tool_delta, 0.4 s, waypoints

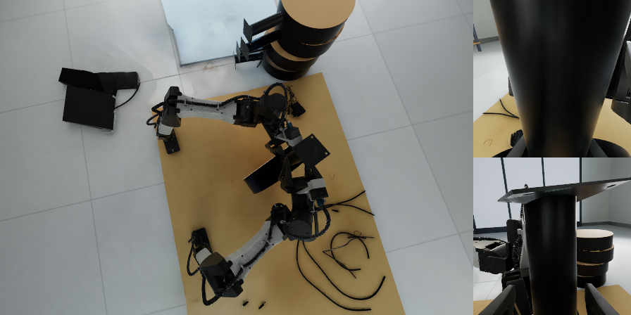R 182 491 63, -13 -24 96, 99 6 15, 63. L 186 542 70, 49 6 -87, -87 -2 -49, 40. Camera 894, 0 99 14, 100 0 0

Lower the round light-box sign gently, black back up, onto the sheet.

R511500518499502496499 L495500500500499500460
